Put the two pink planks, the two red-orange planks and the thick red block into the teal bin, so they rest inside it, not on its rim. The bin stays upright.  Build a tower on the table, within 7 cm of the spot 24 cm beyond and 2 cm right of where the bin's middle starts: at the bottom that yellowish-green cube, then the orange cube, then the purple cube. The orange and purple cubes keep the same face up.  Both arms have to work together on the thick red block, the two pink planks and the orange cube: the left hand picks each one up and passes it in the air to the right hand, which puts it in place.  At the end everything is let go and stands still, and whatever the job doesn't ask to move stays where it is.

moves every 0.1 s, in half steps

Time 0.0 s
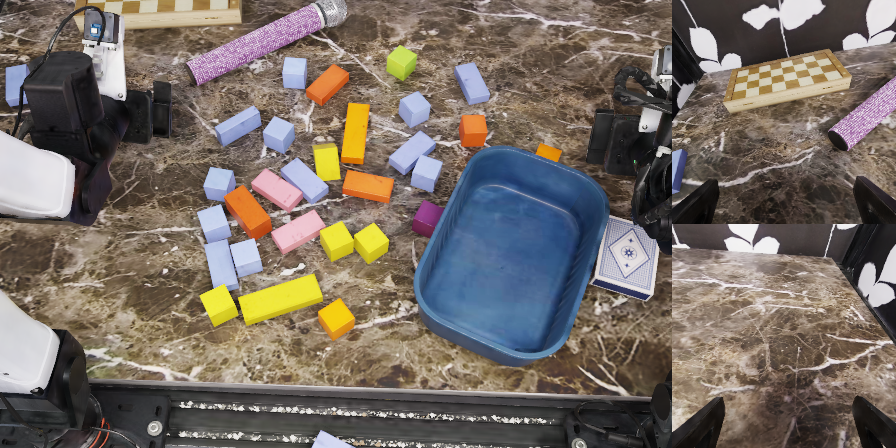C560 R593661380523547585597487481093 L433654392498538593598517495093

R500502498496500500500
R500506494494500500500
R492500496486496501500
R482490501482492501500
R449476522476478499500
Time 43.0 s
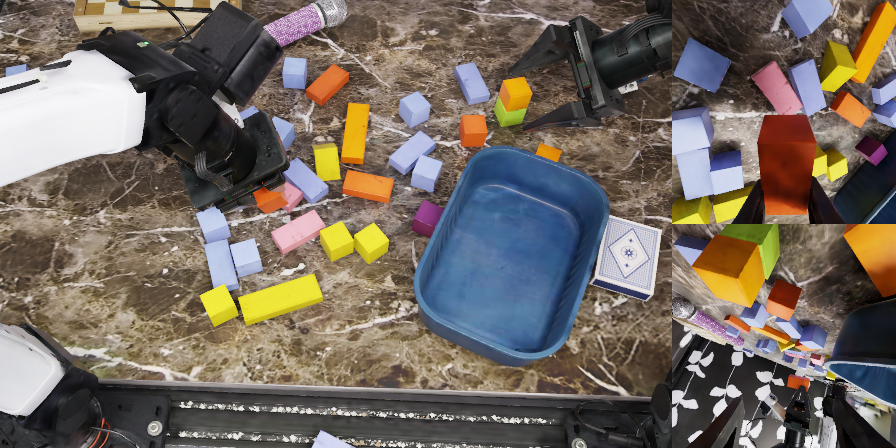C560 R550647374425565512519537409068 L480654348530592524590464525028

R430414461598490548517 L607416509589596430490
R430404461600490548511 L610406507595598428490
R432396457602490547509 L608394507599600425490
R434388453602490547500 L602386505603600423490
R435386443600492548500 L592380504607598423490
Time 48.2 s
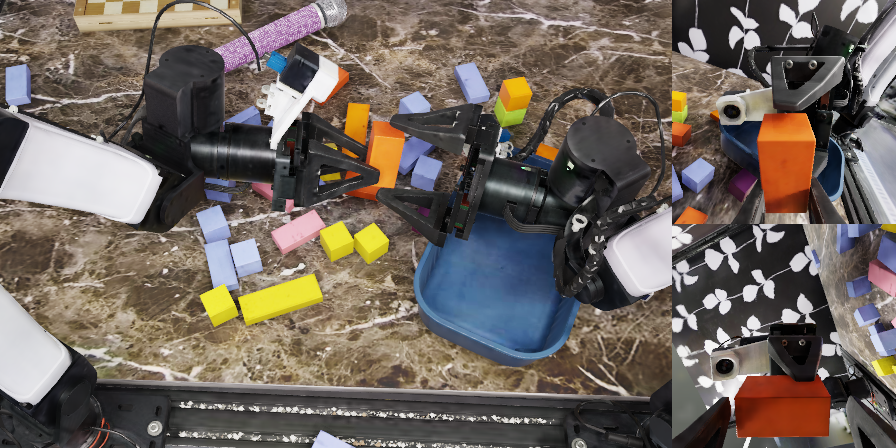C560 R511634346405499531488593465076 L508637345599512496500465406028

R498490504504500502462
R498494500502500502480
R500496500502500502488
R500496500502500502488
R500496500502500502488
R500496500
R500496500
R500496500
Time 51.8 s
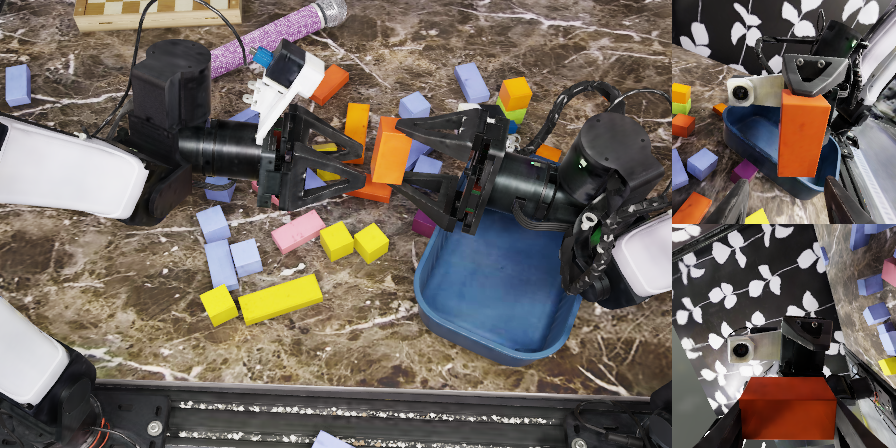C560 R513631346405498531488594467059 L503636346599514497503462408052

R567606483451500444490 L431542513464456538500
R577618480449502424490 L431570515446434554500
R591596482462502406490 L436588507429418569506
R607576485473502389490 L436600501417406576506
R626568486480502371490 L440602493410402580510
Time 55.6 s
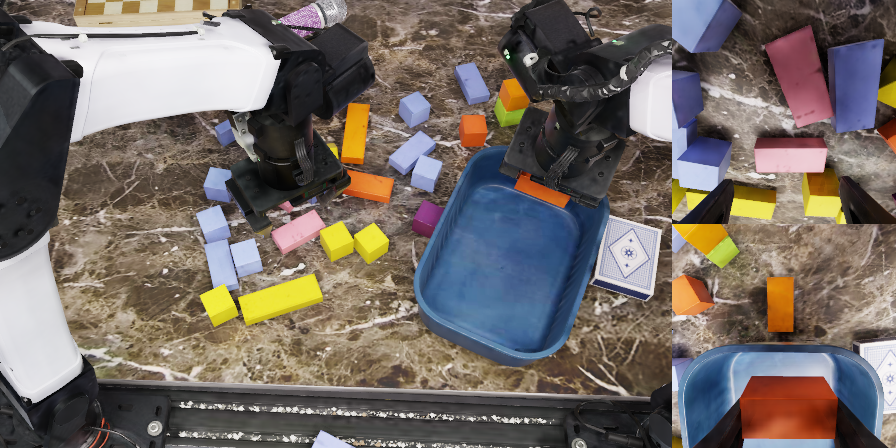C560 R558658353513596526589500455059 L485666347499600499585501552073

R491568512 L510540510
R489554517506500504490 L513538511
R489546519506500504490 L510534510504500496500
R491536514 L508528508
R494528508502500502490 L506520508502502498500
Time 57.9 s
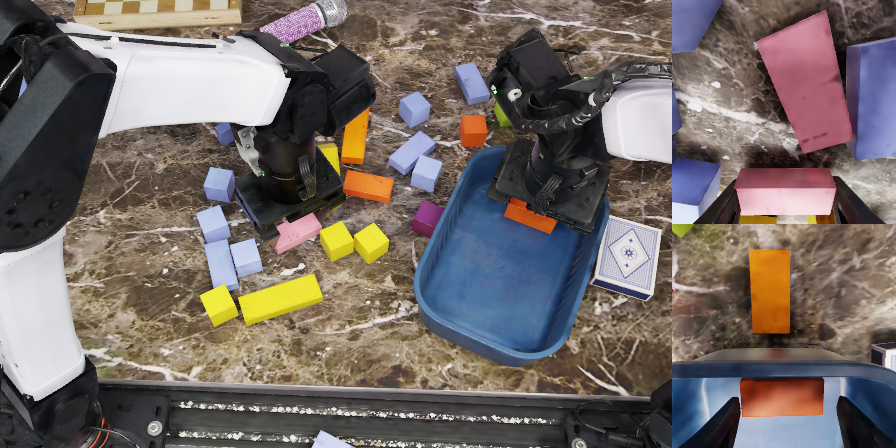C560 R558665352513596524590499455071 L486671347498600497586503551059

R455386518530474533500 L540400502504504462490
R435394515540454546500 L560392501507508440490
R418408498555426558500 L566394501508510418490
R405418490565404565500 L568404501510514403490
R401420486577390569492 L566410501509518395490
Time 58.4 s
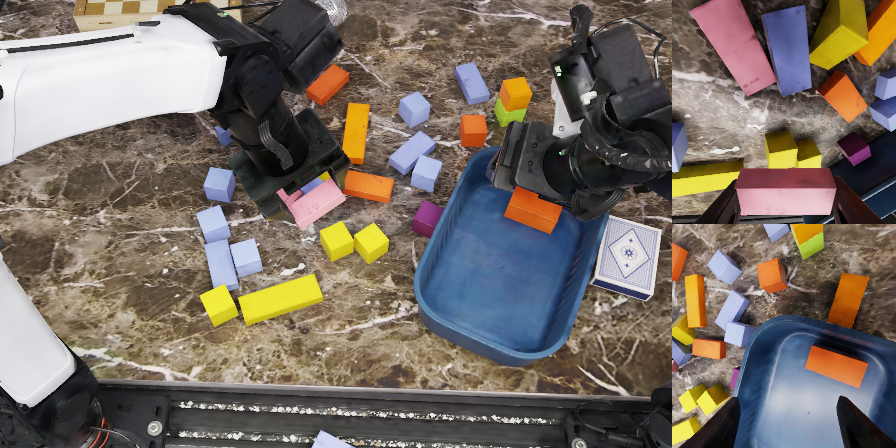C560 R548651350473585545593535490069 L493657347534594501582470548059

R396404495589384570492 L574404505515522387490
R396386499603380571490 L581390514525524381490
R398372495615378573494 L581376518532526376490
R411360490625382570494 L579358524542526374490
R421358482631384568500 L573342527548526372490
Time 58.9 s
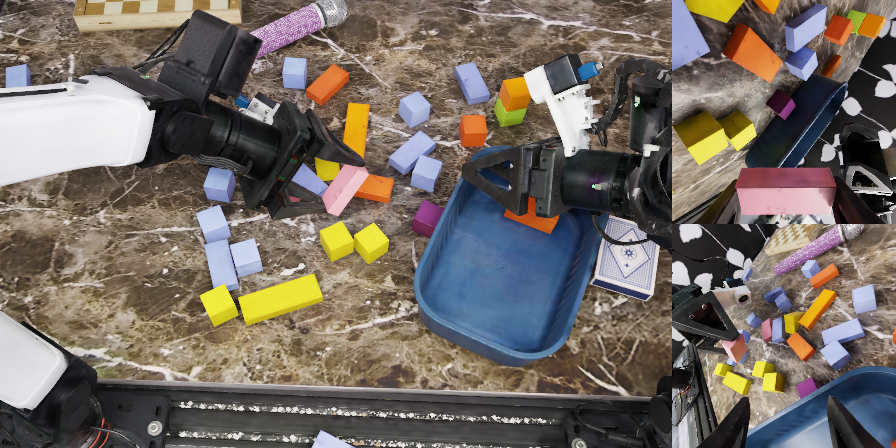C560 R534643350417538541556556561055 L501649349583556503551424540059

R435386475611400559500 L559350513543524380490
R445414468592412552500 L544360500535524388490
R450444464564432537500 L533402484514520411490
R452464464539450526500 L525434471497518428490
R460464466529466517500 L519442467494518446490
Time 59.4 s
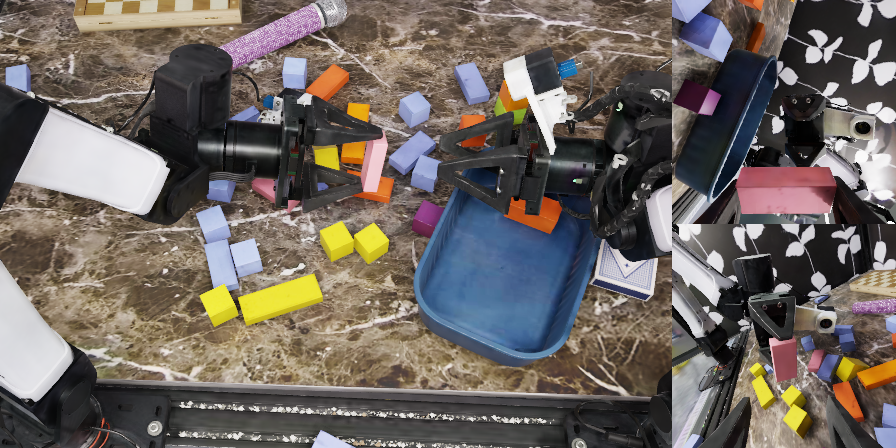C560 R524638348401506513514543589055 L508643351599516502514408536059

R469458471525478513500 L517440467498516460490
R485462485520486509500 L513432475509514472490
R494474492514492505500 L509434480513512477490
R498482496508494504500 L503450486511510485490
R498484496506494502500 L503460486511508487490
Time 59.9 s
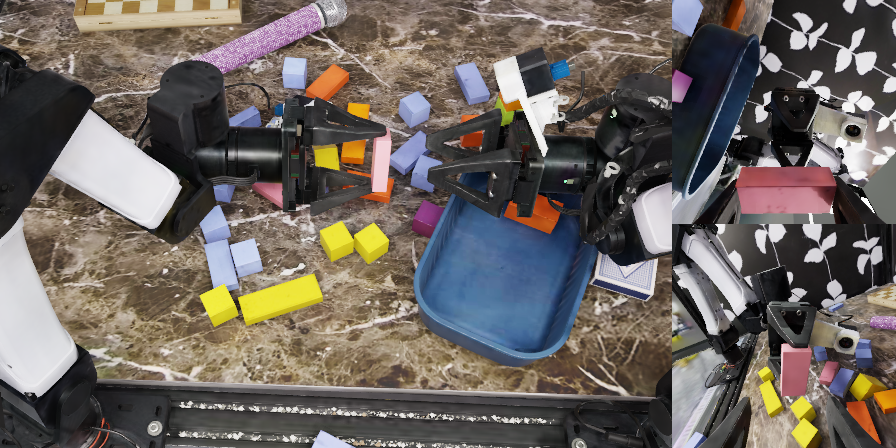C560 R522635346400501508508536593055 L510639349600505499505408539059

R498484496506494502500 L503466488510508490490
R498486496506494502500 L503468488510508492490
R498486498506496502500 L502474490508506494490
R498488500506498502500 L502480492508504496490
R498490500 L502482496506502496490
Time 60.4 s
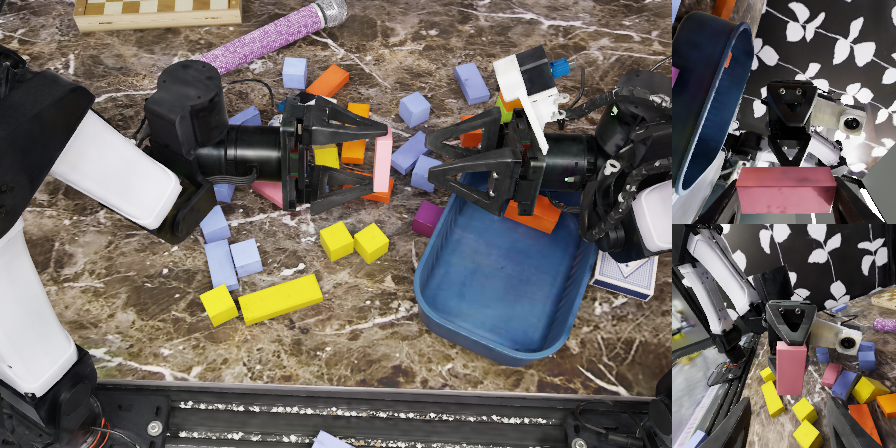C560 R521634346400501505505535594055 L510636347600502496503407536059

R500492500 L500484498506500496490
R500494500 L500490502
R500496500 L500494502
R500496500
hold
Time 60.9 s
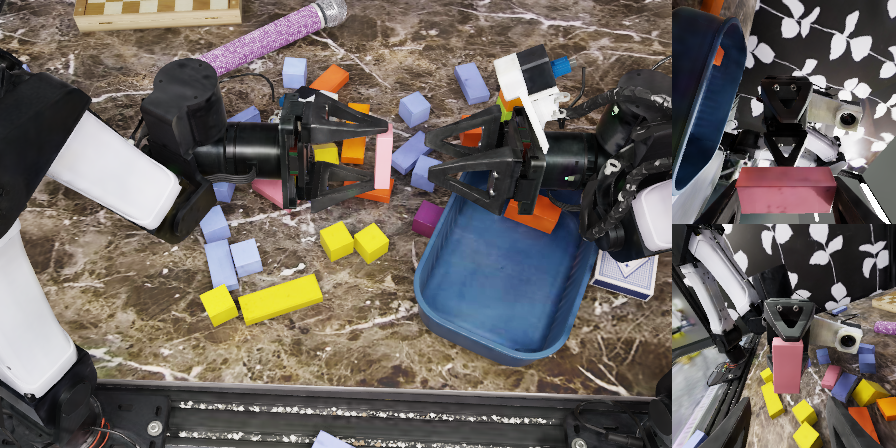C560 R521633345400500505505534594055 L510635347600500495502406534059

hold
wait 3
R496502508498504500500
R495504514496506498500
R475502513
R458502512498504498500
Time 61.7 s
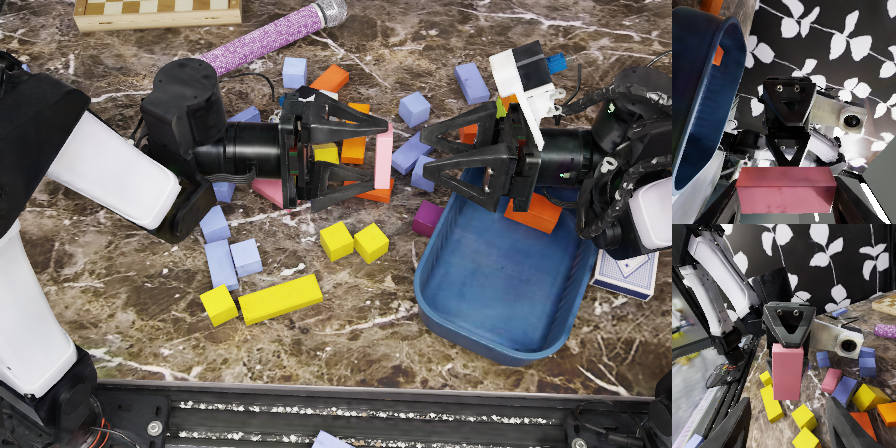C560 R519632346400500505504533594055 L510634347600500495502406534059

R450504508
R454510510496504498500
R464516510494504498500
R472522507492502496500
R484522507492502496500
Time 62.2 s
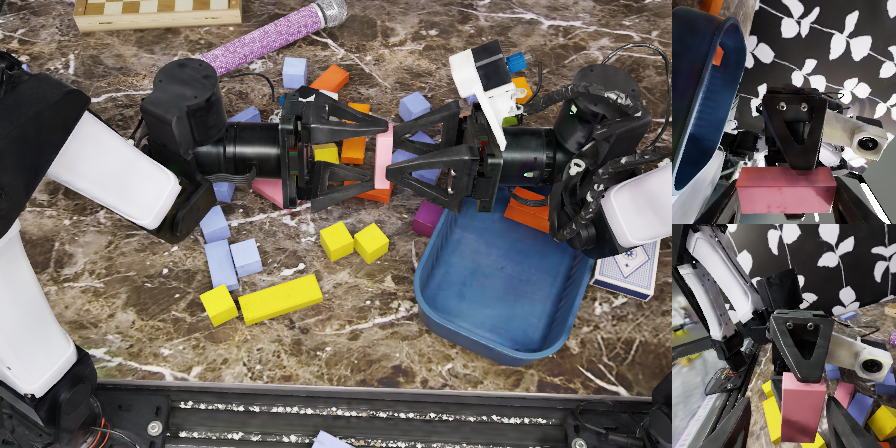C560 R510631344400499502502532595055 L510634347600500495502406534059

R492516510494504496500
R499518512494504496500
R498520510494504496500
R498520508494502496500
R498520508494502496500
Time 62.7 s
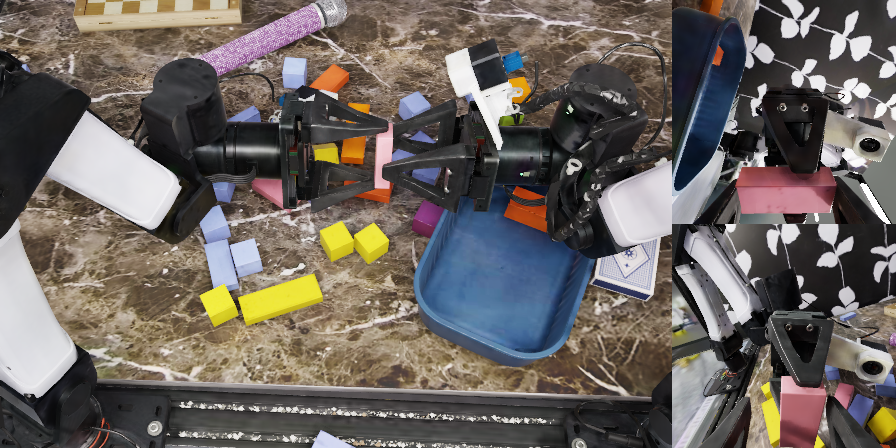C560 R510631345400500503503532595055 L510634347600500496502406534059

R498518508494502496460
R500512504496502498460
R500506502498502500480
R500504498500498500489
R500502496500498500489
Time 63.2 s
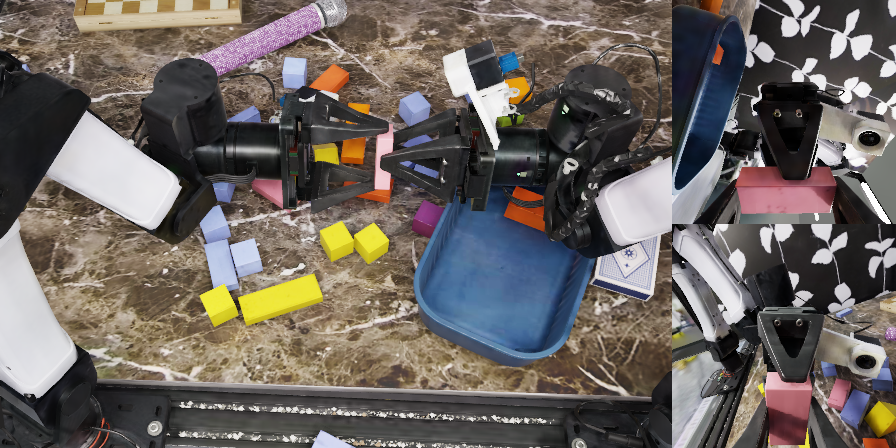C560 R510633346400501505505534594027 L510634347600500495502406534059

R500502496500498500489
hold
hold
L500502502498500500526
L500502502500500500526
L500502502500500500518
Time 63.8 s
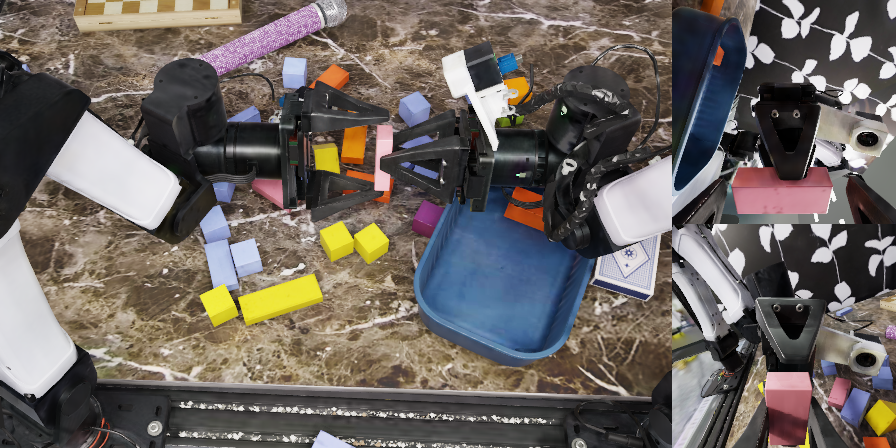C560 R510633346400501505505535594027 L510635347600500496502406534083

hold
R502498496 L498500498
R504498494500498500490 L496500494500504500500
R512498489500496500490 L486500491500506500500
R519500487500494500490 L475502487500508500500
R536512492486502495490 L458510492494504504500
R550522500475510489490 L444518497490498508500
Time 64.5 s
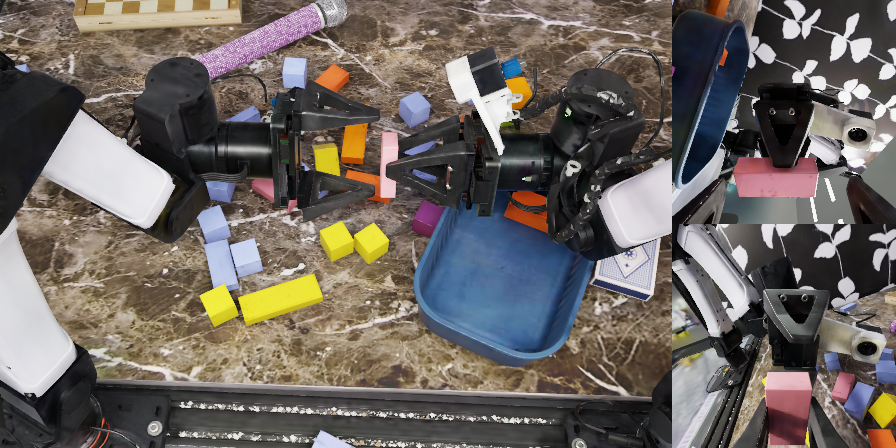C560 R512635345400503504504538592027 L507635348600501496503407536084

R562538499455530474490 L436536507491486520500
R568550493438544461490 L439552515491476532500
R573560475429560445490 L441570515504472552500
R582576460423570431490 L441588513513470569500
R590590448416578422490 L438596509526482589495
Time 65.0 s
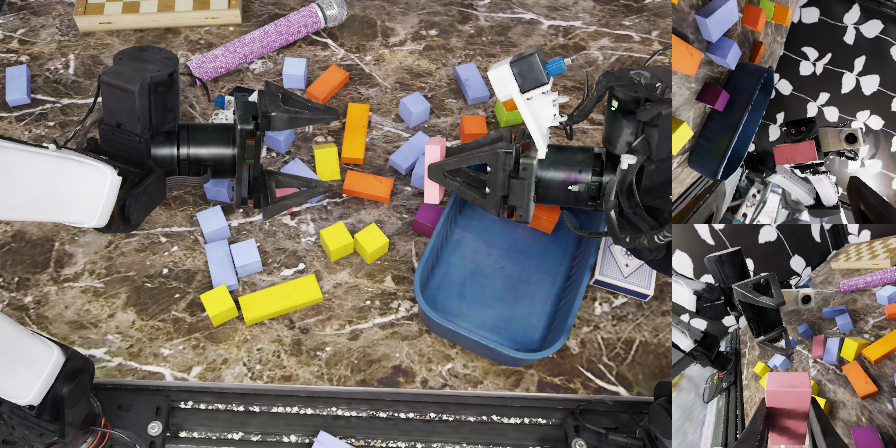C560 R524635342408528528539555574027 L496641352596523514517407534083

R595598438408582416490 L434594511535492603495
R597586434406584416490 L428586509537514616493
R601570435408586420490 L422584498536530625500
R603562431410586422490 L419578488528556633493
R603554425412588422490 L413580480518574637495
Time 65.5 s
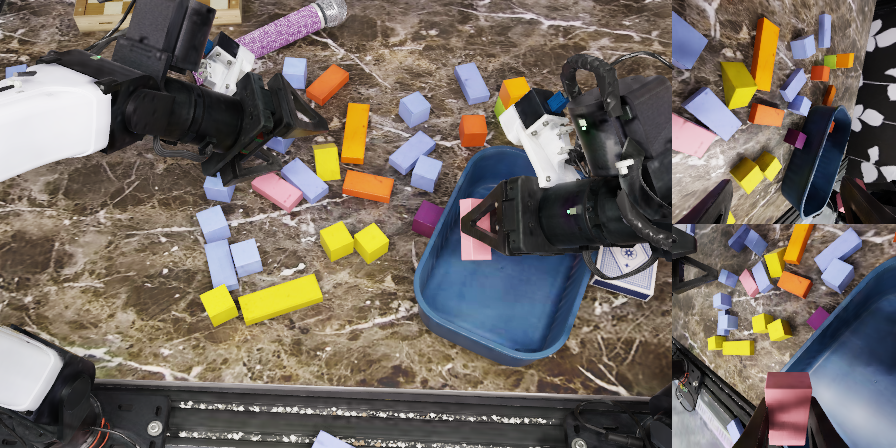C560 R534644331447579532585550520027 L488648360565573522574432505073

R595542428417586426490 L415578482508592636500
R587534432423586427490 L415568482500606632500
R574528447437578439490 L433560487495604610500
R558526459452570448490 L450552490492598590500
R547524472468554463490 L459548484489574563500
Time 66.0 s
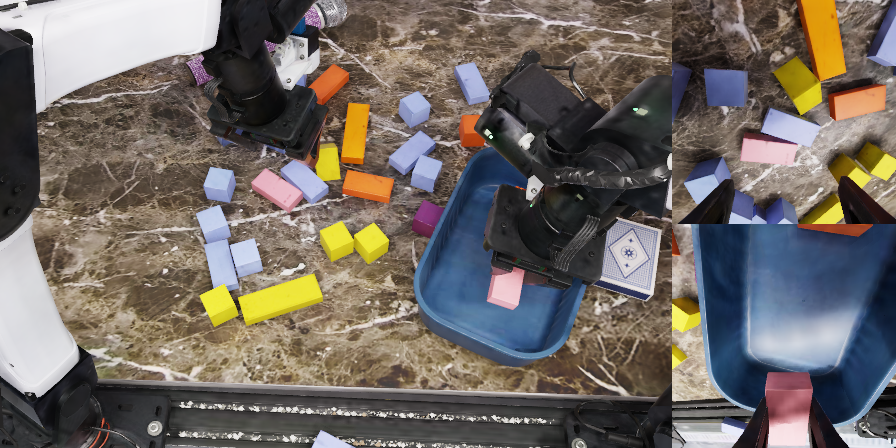C560 R542651322489599505594512468027 L483658364514599506588491454072

R535522480481538475490 L469542481490554541500
R527514487491524484490 L471530479489532525500
R526510489495516488490 L477522481491518516500
R524508489495510488490 L483516483490512510500
R524508489495508488490 L487516481490508508500
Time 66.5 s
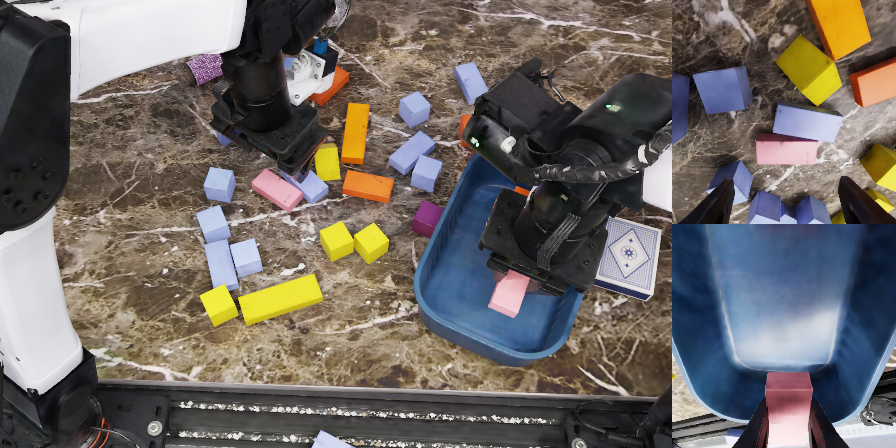C560 R543653321494600502590506457027 L480661364504600505580500440072

R522506489498506490490 L489516480488506509500
R522506489498504490490 L487516481488504509500
R522506489498504490490 L489516480488504509500
R522504491498504490490 L489512480490504508500
R520502491498504492490 L491510482492504506500
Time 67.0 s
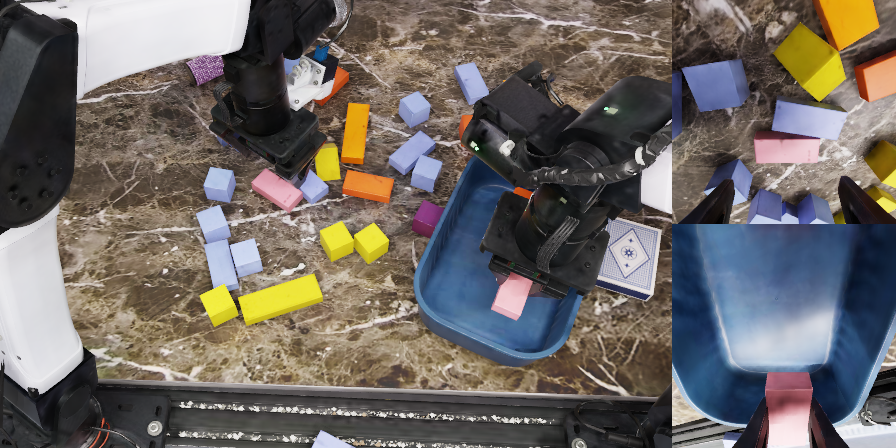C560 R544654321496600501590504456027 L479662362501600502579500439072

R516500493498502494490 L493506488494502504500
R510500494 L496504492
R506498498 L498504494
L498502498
hold
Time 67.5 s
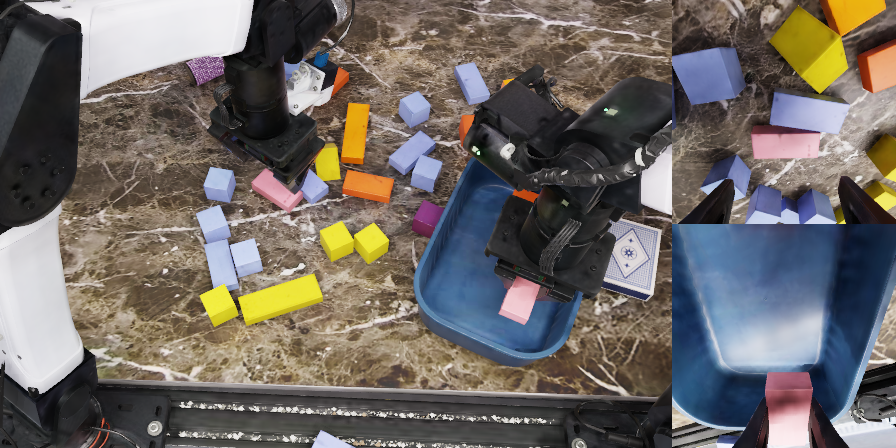C560 R546654320499600500590501456027 L479663361500600500579500438072

hold
hold
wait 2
R492508506502500502490 L502508504502500498500
R487514513506500506490 L504514506504500498500
R489540517506500506490 L504530504
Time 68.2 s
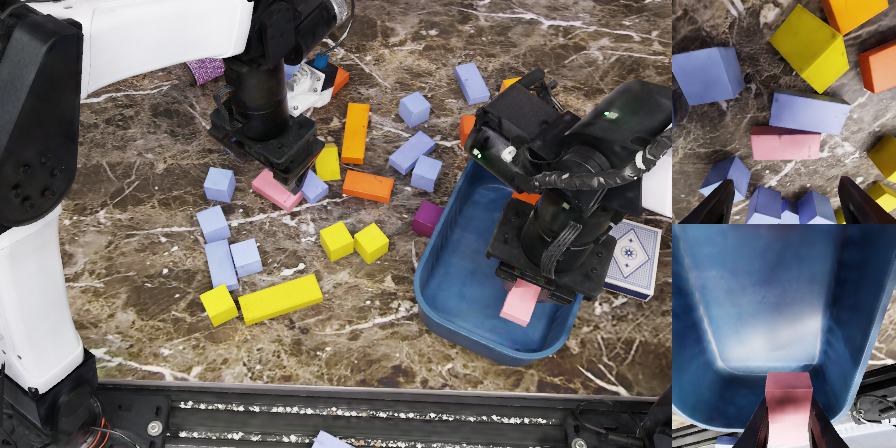C560 R546656319499600500590501456027 L479664361500600500579500438072

R491562518506500504490 L504542504
R491570518504500504490 L504548504
R491568518 L506548508504498498500
R489560519504500504490 L506536508504498498500
R487552519504500504490 L504526508504498498500
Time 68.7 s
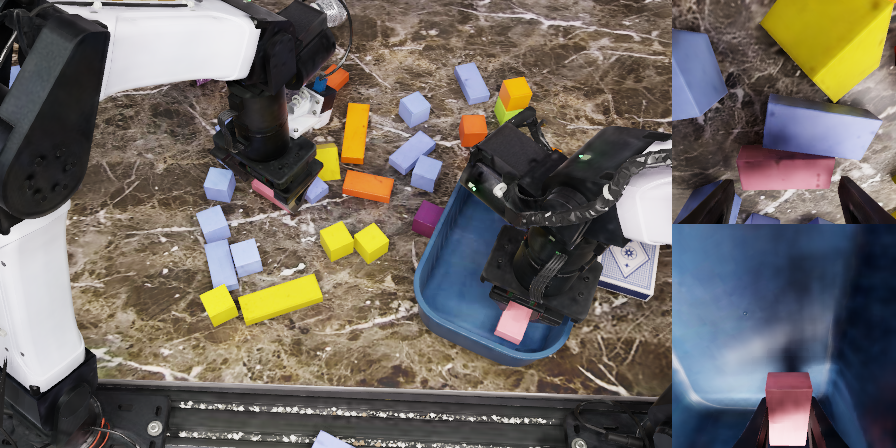C560 R547668319499600500589500455027 L478672360499600499579500438072

R489540515 L504516508
R492532510502498502490 L504508506
R492520510 L504506506
R492512510 L502504504
R494508508 L502504504
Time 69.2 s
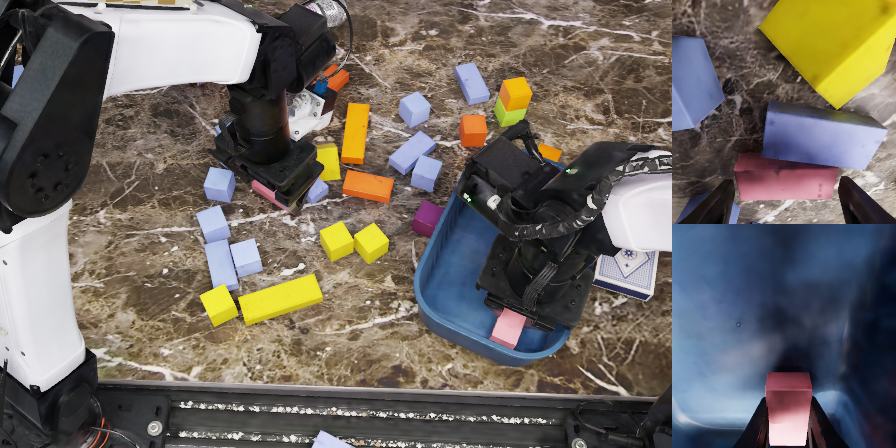C560 R547672319499600500589501455027 L478673360500600499579500438072

R496506506 L502504504
R496506506 L502502504
R496506504
R498506504500500500514 L500502500500500500476
R498504502500500500513 L500502500500500502476
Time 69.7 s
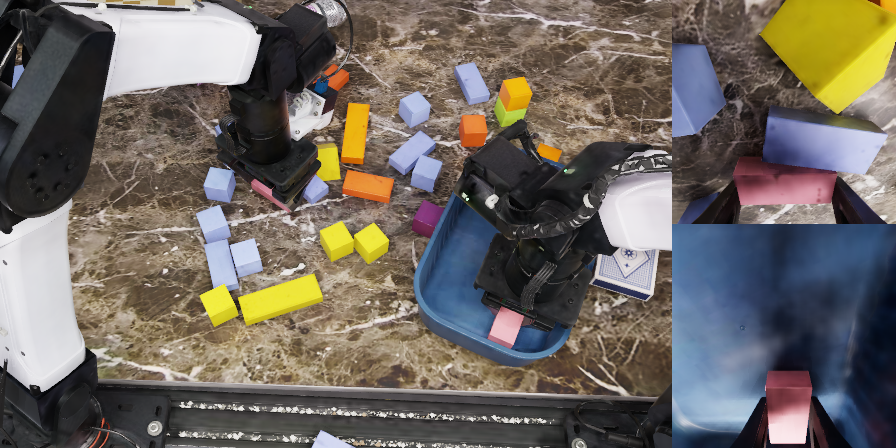C560 R547673320499600500589501455034 L479673361500600500579500438060

R498502502500500500509 L500502500498500502488
L500502500498500502490
L500500500498500500490
L500500500498500502490
R504496496498500498500 L498500498
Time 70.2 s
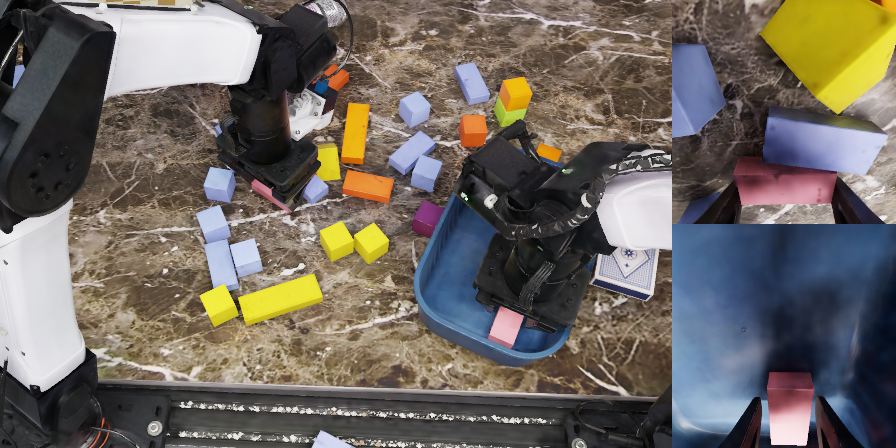C560 R546673320499600500589501455039 L479673361500600500579500438059

R506492494496500496500 L496498496
R508474492496500496500 L494486492496500502490
R511456487494500494500 L491476488494500504490
R502430494496500500500 L496456490496500502490
R490408500500500508500 L502438496
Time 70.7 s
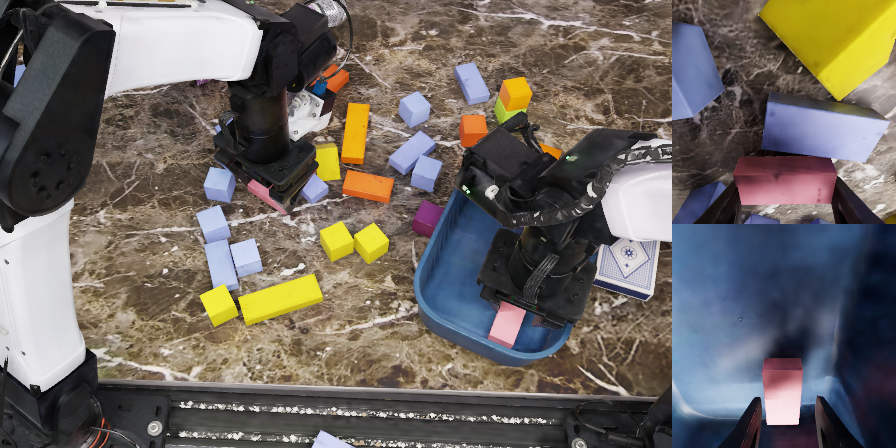C560 R547668320500600498589499455039 L478672360497600497579500439059

R470404507505500528500 L522424505505504484490
R456410508506500546500 L536412508511506469490
R447420514509500568500 L556404503518514447490
R437424523512498584500 L574394503525520427490
R432424535520498597506 L582394492530528411490
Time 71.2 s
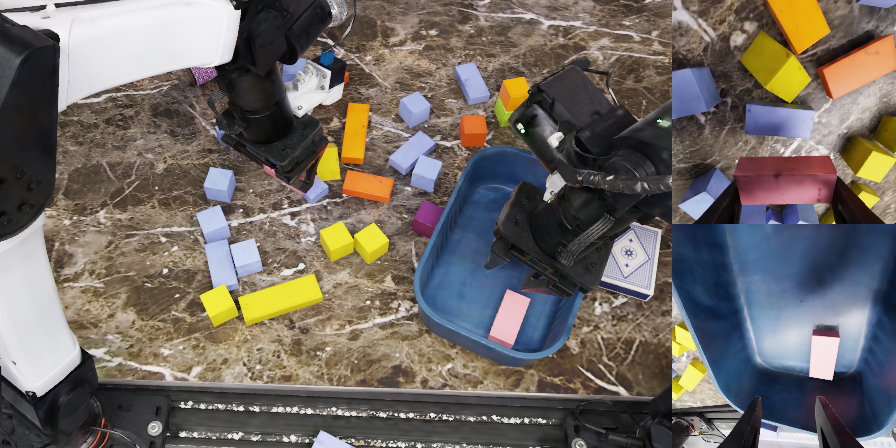C560 R541653324469595507582530452040 L485660359517598503575488435059

R428426541525494603506 L585400486532536400490
R426418551535492607508 L586400488537540394490
R425402561543492610505 L592392492543544390490
R429382571557492612508 L594378498551546386490
R433364577567492613505 L592362500559546381490
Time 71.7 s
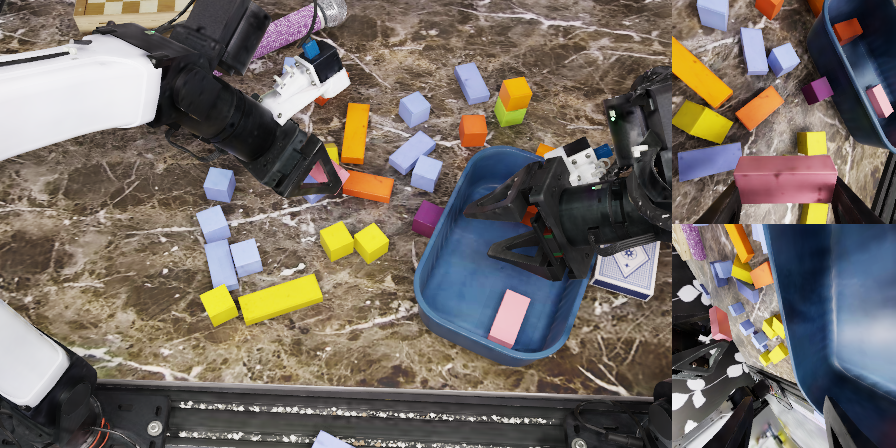C560 R534647334424560525546577456053 L495651353567574507548463420059

R443358571567494611500 L584358498563544383490
R453352558567494609500 L574356491565544387490
R458382540542498598500 L559370479554538401490
R463412520522500593500 L545386470542534414490
R458432506510498578500 L533418468525528437490
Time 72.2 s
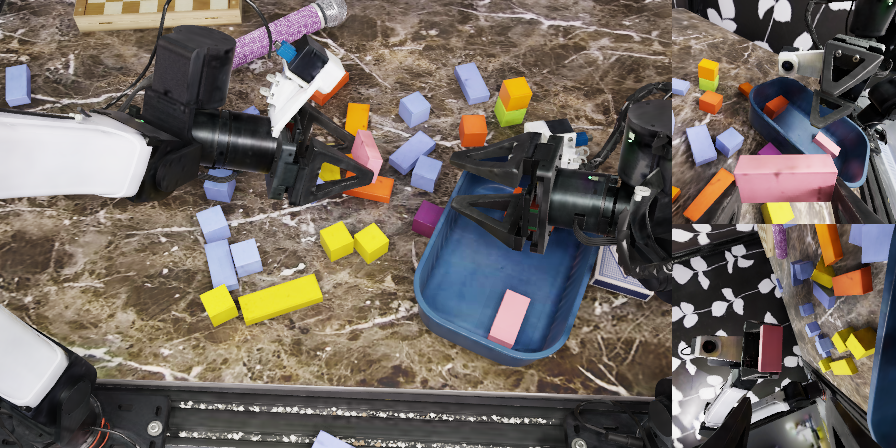C560 R528641344409522536509594466054 L506642350596529504515463408059

R454444494501494566500 L525444467514522455490
R453440484504490552500 L521448473513518469490
R459432484510490542500 L517450475513514477490
R476424491519494529500 L509454484515512483490
R490428496523496521500 L503462486513508485490
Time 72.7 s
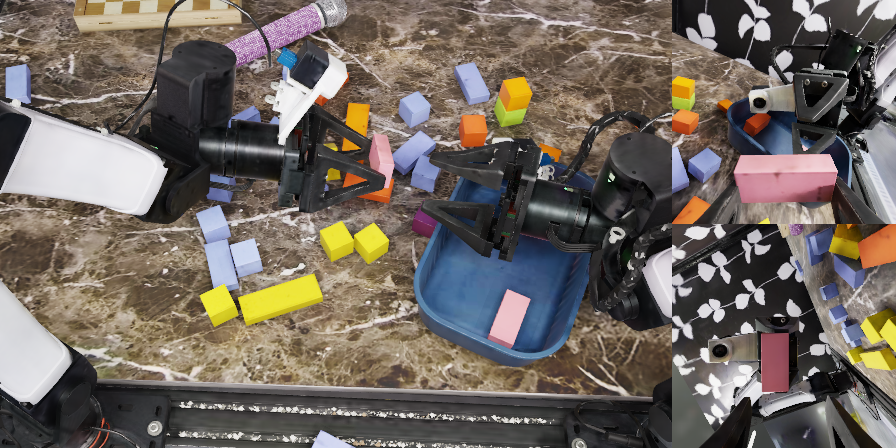C560 R522639343406505533491591460054 L509640347598518498505461408059

R494448496519498515500 L499468488513508487490
R494458494515496511500 L499470488514508489490
R494466494512496507500 L499472488514508489490
R494472494512496505500 L500472490514508491490
R496476494510496506500 L500474490512506491490
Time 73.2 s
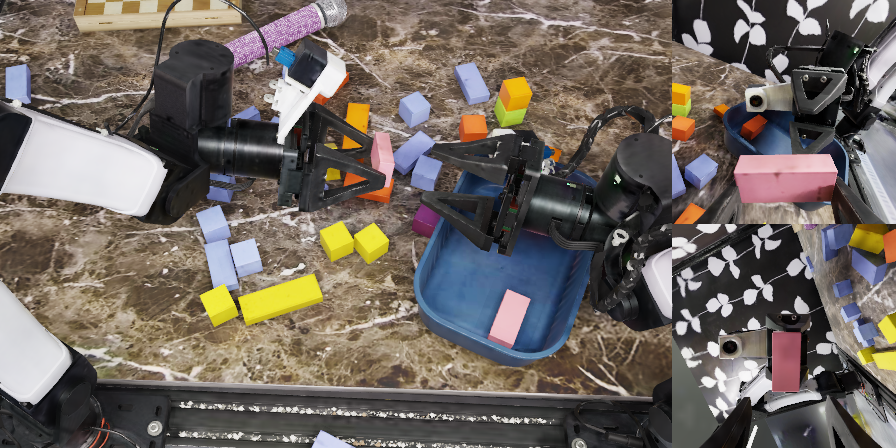C560 R521636343406501533488592463054 L509638347599515497503462407059

R496478496510496506500 L500478494510504494490
R498484498506498504500 L498482496508502496490
R498490498 L500486498506500498490
L500492500
hold
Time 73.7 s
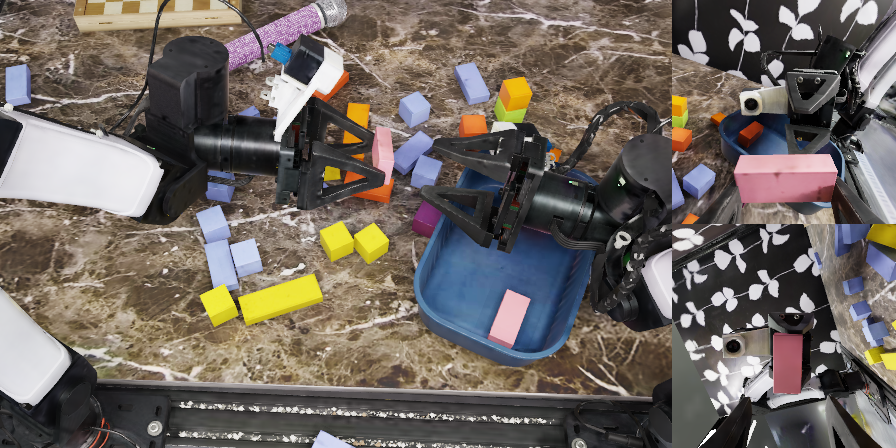C560 R521633343405497532486593467054 L509635346599513495500466406059

hold
hold
hold
hold
R500504502
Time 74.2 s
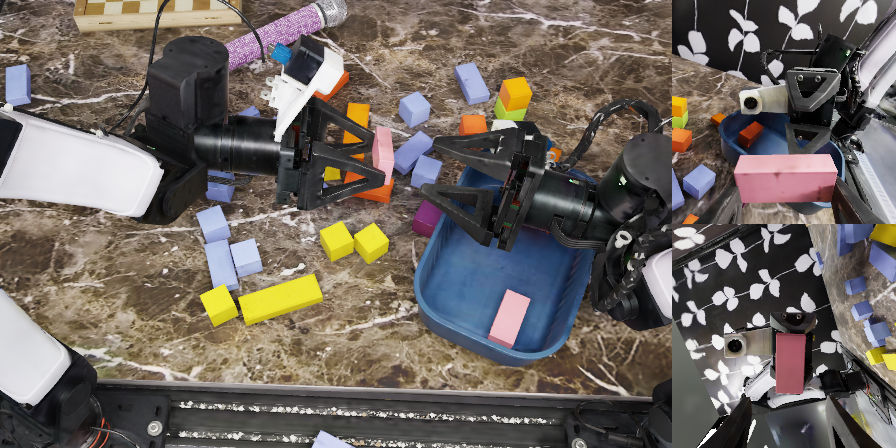C560 R521633343405497532486593467054 L509635346599513495500466406059

R500506502 L500504502
R500504500
R500504500
hold
hold
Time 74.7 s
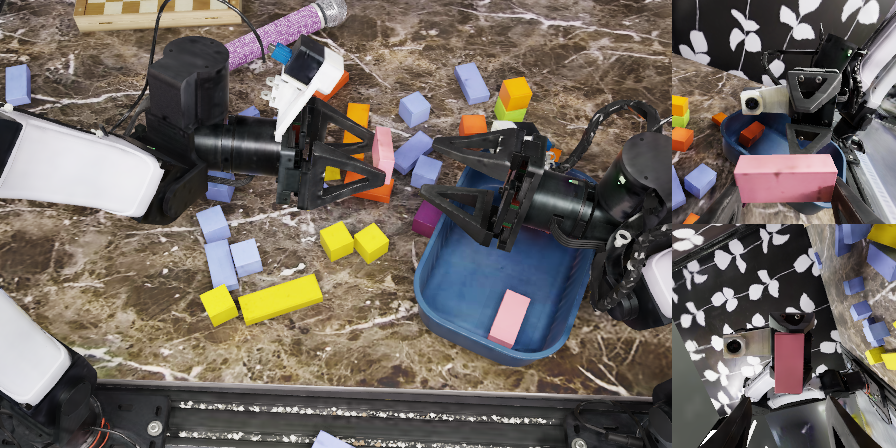C560 R521633343405498532486593466054 L509635346599513496501466406059

hold
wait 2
R498502508500502500500
R495504516500504498500
R479502523
R463502526
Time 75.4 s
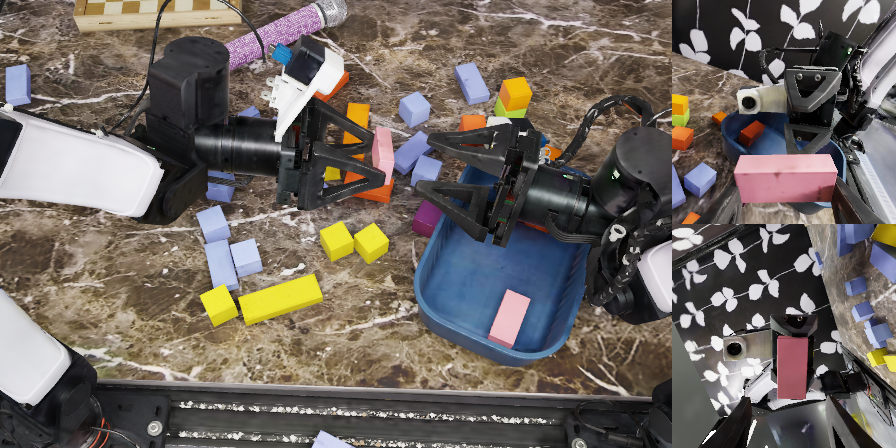C560 R519633344405498531486593466054 L509636346599513496501466406059

R455504524498502498500
R457506524
R467506518498504498500
R474506511500502498500
R488508509
